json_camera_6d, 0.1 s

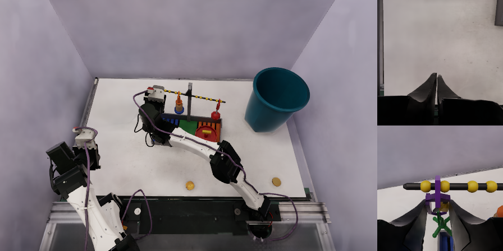R -139 -136 908, 9 -87 49, 98 16 11, 28. L -365 121 824, -2 -34 94, 100 1 2, 0. Camera 987, 2 -49 -87
{"right": {"position": [-0.139, -0.136, 0.908], "rotation": [0.179, -0.473, -0.863, 0.980, 0.165, 0.113], "gripper": 0.028}, "left": {"position": [-0.365, 0.121, 0.824], "rotation": [0.017, -0.939, -0.343, 1.000, 0.010, 0.020], "gripper": 0.000}}

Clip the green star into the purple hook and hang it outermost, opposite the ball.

{"right": {"position": [-0.135, -0.123, 0.923], "rotation": [0.058, -0.538, -0.841, 0.993, 0.115, -0.005], "gripper": 0.000}, "left": {"position": [-0.365, 0.121, 0.824], "rotation": [0.018, -0.939, -0.343, 1.000, 0.012, 0.020], "gripper": 0.000}}
